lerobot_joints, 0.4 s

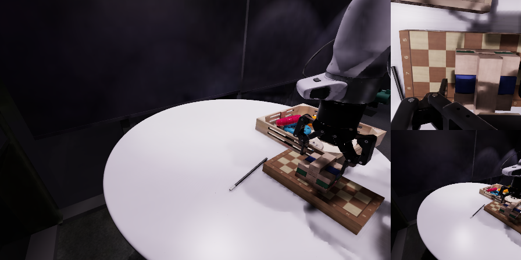R joints 25 -1 -8 -144 -4 143 -75, 441 130 78, -1 -1 -100, -99 -12 1, 88. Camera 257 557 387, 78 -38 -49, -46 -89 -4
{"j1.pos": 24.8, "j2.pos": -1.3, "j3.pos": -8.5, "j4.pos": -144.2, "j5.pos": -3.6, "j6.pos": 142.9, "j7.pos": -75.5, "grip.pos": 100}

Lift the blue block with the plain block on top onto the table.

{"j1.pos": 24.8, "j2.pos": -1.0, "j3.pos": -8.4, "j4.pos": -145.5, "j5.pos": -3.2, "j6.pos": 145.0, "j7.pos": -74.8, "grip.pos": 100}
